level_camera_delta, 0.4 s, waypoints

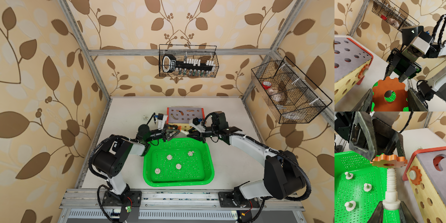R 115 701 407, -88 44 16, 19 4 98, 23. L 47 671 417, 98 -9 20, 12 -57 -81, 50. Camera 875, -1 77 63, 100 1 0

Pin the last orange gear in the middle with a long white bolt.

R500501500500500499477 L509507502499499500459
